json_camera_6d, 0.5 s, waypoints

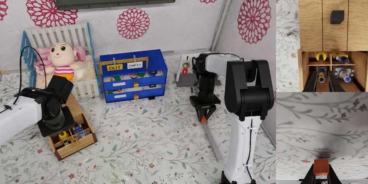R 261 102 866, 5 87 50, 99 -12 11, 22. L -273 125 747, -18 39 90, 86 -39 34, 21. Camera 745, 0 -66 -76
{"right": {"position": [0.261, 0.102, 0.866], "rotation": [-0.157, -0.487, 0.859, 0.987, -0.119, 0.113], "gripper": 0.022}, "left": {"position": [-0.273, 0.125, 0.747], "rotation": [-0.482, -0.834, 0.269, 0.857, -0.385, 0.341], "gripper": 0.021}}

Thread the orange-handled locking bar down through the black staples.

{"right": {"position": [0.211, 0.010, 0.806], "rotation": [-0.168, -0.776, 0.607, 0.986, -0.125, 0.114], "gripper": 0.010}, "left": {"position": [-0.273, 0.125, 0.747], "rotation": [-0.482, -0.834, 0.268, 0.857, -0.386, 0.341], "gripper": 0.021}}
